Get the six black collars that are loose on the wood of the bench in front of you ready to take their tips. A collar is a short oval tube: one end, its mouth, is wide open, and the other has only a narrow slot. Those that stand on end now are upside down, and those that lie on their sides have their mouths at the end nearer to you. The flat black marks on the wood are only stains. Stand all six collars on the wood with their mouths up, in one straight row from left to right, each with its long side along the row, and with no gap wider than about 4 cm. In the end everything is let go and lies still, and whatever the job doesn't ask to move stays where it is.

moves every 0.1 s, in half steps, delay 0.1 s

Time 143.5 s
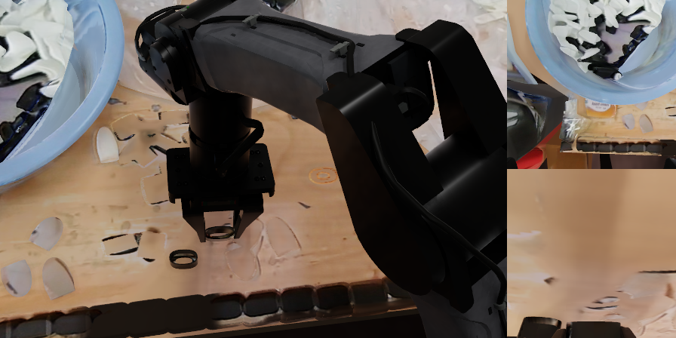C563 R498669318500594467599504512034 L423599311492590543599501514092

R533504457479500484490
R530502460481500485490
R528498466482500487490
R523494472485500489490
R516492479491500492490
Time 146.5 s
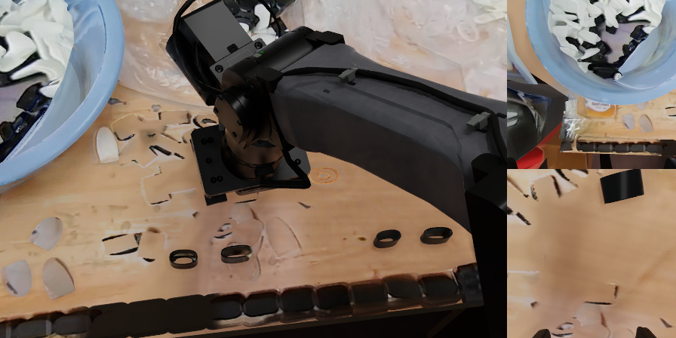C563 R504662332492596525596501528055 L423599311492590543599501514092

R462378641627484550500
R469364636627484553500
R472382618613484548500
R473398602602482546500
R473408584586484539500
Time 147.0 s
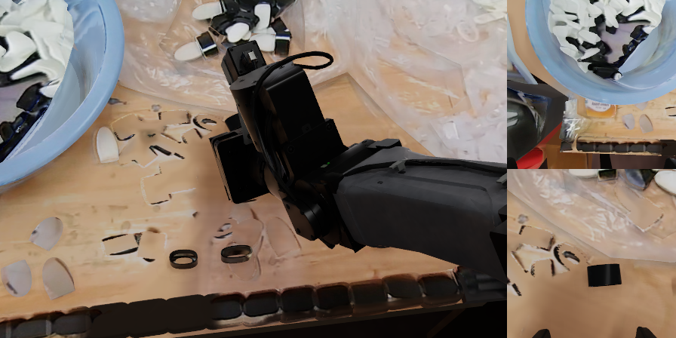C563 R505663343474574562592500539055 L423599311492590543599501514092

R474424568571486534500
R482460535539490519500
R492492509515494508500
R492484509510496507500
R491476513512498508500
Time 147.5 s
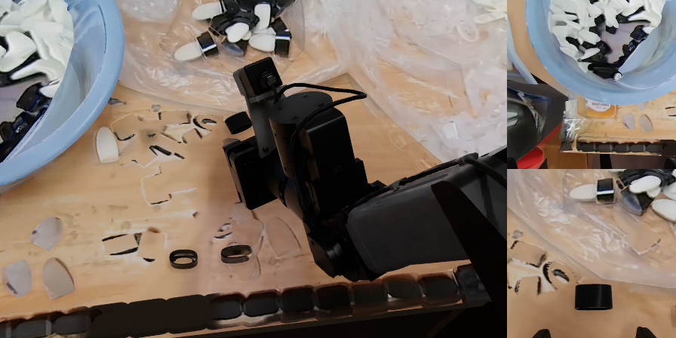C563 R506668347464559572589499545055 L423599311492590543599501514092

R490466518515500508500
R488462519516500509500
R488462519516500509500
R488462519516500509500
R488462519516500509500
R488462519516500509500
R490466518515500508500
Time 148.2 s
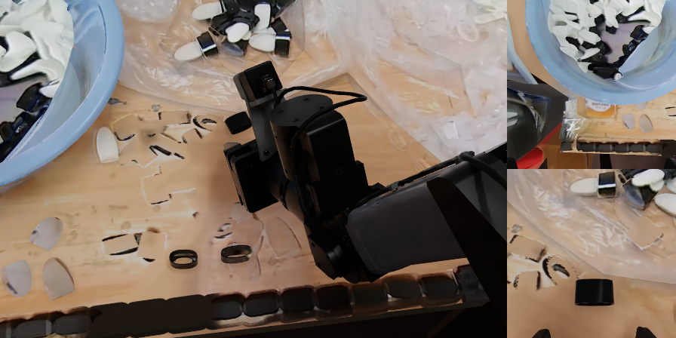C563 R506668347463559572589500546055 L423599311492590543599501514092

R491474513510500507500
R495480509507500504500
R497488506
R497492503
R499494501
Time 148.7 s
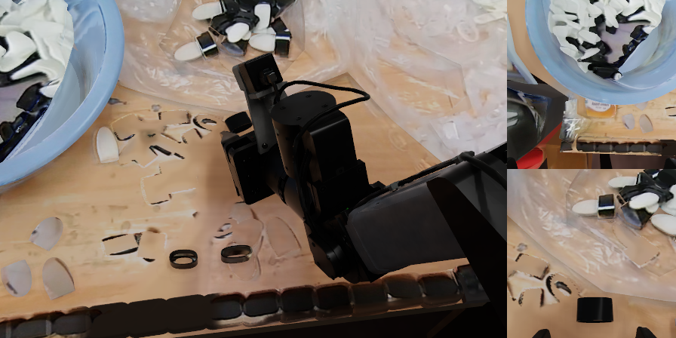C563 R505665349462554575589500546055 L423599311492590543599501514092

R499496501
R499496501
R500496500
hold
hold
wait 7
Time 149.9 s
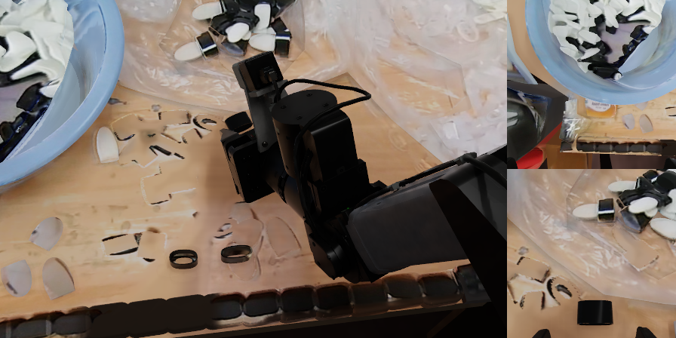C563 R505664349461554575589500546055 L423599311492590543599501514092

hold
R495512509
R492522517
R489534525
R485548532
R486546528
R490534523
R491516519
R492508517
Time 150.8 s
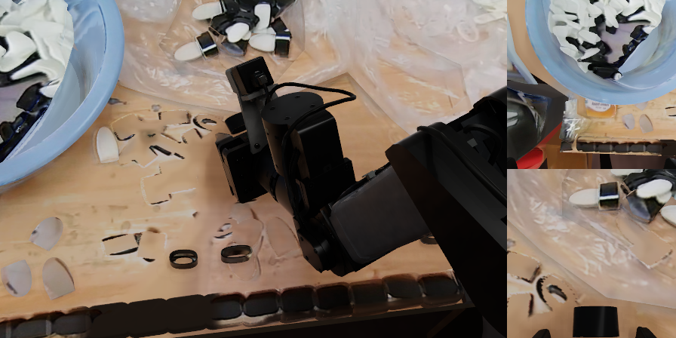C563 R504671352462555574589499546055 L423599311492590543599501514092

R495508514
R495512512
R496514510
R499514507499500501494
R499506504499500501494
